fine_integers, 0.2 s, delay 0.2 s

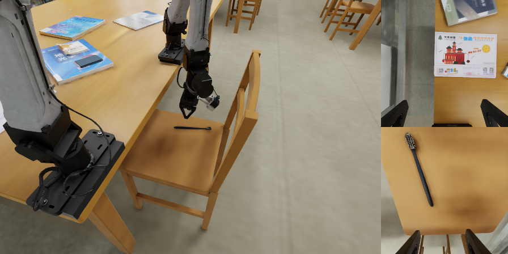R -123 -125 -154, 10 7 -99, -10 99 6, 58. L 272 358 310, 45 0 -89, 2 -100 1, 95. Camera -289 466 391, 17 -67 -72, -96 -28 3
-12266,-12480,-15450,-1477,30313,1028,5793,27238,35770,31049,30488,389,7329,9460

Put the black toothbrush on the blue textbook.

-12123,-16296,-21961,-4469,31060,-43,5698,27237,35770,31054,30485,393,7331,9460
